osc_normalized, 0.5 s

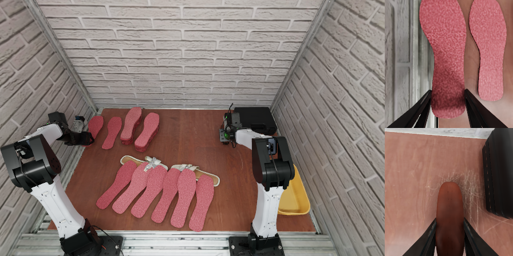R 519 -250 39, 60 3 -80, 8 -100 2, 43. L 468 508 43, 43 -1 -90, 1 -100 2, 56. Camera -52 -57 802, 63 -1 -78, 0 -100 1

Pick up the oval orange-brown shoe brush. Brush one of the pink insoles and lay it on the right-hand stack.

[-0.018, -0.018, -0.004, 0.006, 0.007, 0.171, 0.39, -0.004, 0.001, 0.081, -0.007, 0.014, 0.001, 0.03]
